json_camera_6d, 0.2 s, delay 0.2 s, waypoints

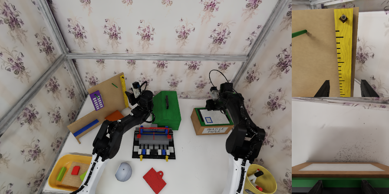R 435 67 939, -2 26 96, 100 -4 3, 50. L -105 -38 898, -68 -52 51, 73 -48 48, 44. Camera 851, -1 -70 -72
{"right": {"position": [0.435, 0.067, 0.939], "rotation": [-0.041, -0.964, 0.262, 0.999, -0.035, 0.027], "gripper": 0.050}, "left": {"position": [-0.105, -0.038, 0.898], "rotation": [0.001, -0.700, -0.714, 0.734, -0.484, 0.476], "gripper": 0.044}}

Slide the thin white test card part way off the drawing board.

{"right": {"position": [0.435, 0.093, 0.922], "rotation": [-0.042, -0.959, 0.280, 0.999, -0.038, 0.021], "gripper": 0.050}, "left": {"position": [-0.106, -0.038, 0.898], "rotation": [-0.009, -0.700, -0.714, 0.736, -0.488, 0.469], "gripper": 0.044}}
